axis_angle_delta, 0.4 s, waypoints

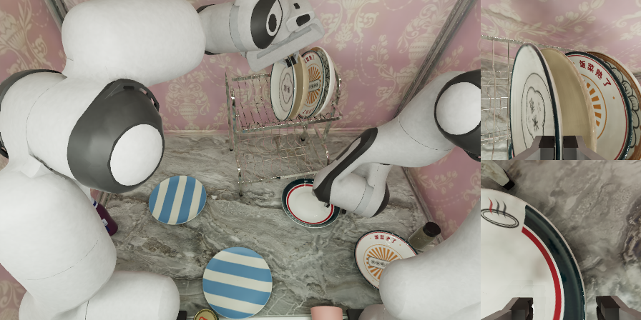R 365 -251 34, 4 14 -99, -36 -92 -14, 48. L 572 -69 454, 21 -43 -88, 11 -88 45, 6. Camera -122 68 871, 64 0 -77, 0 -100 -1

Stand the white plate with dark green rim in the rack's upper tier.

right position: 0.1 -0.2 -1.1; rotation: -0.19 -0.52 0.83 1.3; gripper: 5.0
left position: -0.3 0.4 -0.3; rotation: -0.56 0.05 -0.83 1.3; gripper: 0.0
